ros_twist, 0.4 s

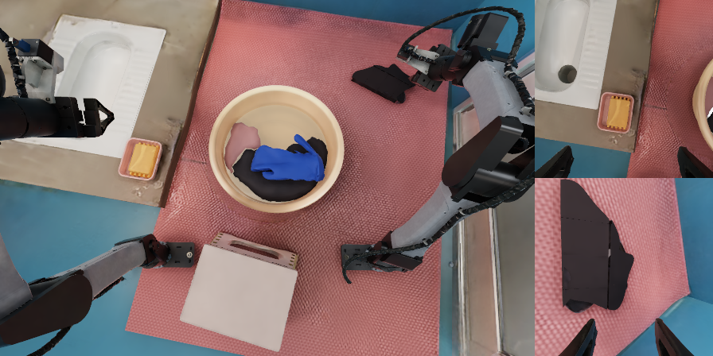R 538 -438 132, 60 3 -80, 73 -42 54, 54. L 279 357 325, 49 0 -87, 0 -100 -1, 93. Camera 57 -7 746, 23 1 -97, 1 -100 -1

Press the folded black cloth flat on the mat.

right_twist: {linear: {x: 0.001, y: 0.000, z: 0.001}, angular: {x: 0.01, y: -0.01, z: 0.00}}
right_gripper: {position: 0.054}
left_twist: {linear: {x: 0.000, y: 0.000, z: 0.000}, angular: {x: 0.00, y: 0.00, z: 0.00}}
left_gripper: {position: 0.093}
